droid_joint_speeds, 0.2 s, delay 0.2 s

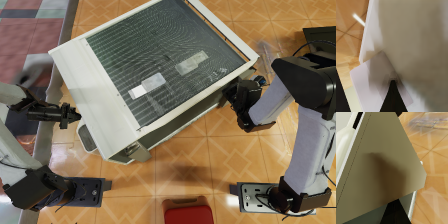R joints 13 135 34 66 12 54, 415 -252 254, 83 -2 -56, -42 -68 -60, 0. L joints 40 158 85 -59 47 -2, 283 386 196, 11 -85 -51, 84 -20 51, 0. Camera 54 0 887, 36 2 -93, 3 -100 -1

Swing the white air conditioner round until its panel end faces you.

[-0.14, -0.03, 0.06, 0.08, 0.06, -0.06, 1.00, -0.23, -0.01, -0.23, -0.03, 0.01, -0.06, 1.00]
